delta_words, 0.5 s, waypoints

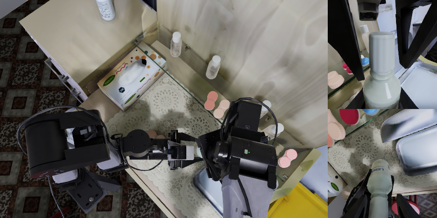R 108 635 103, -11 97 21, 31 24 -92, 45. L 99 685 118, 100 7 0, -2 23 -97, 43. Camera 798, -1 95 32, 100 1 0

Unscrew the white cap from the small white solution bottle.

R up 2 near 1 tipaway 0 open 1 L left 1 down 14 away 1 tipnear 1 ccw 1 tipleft 3 close 12
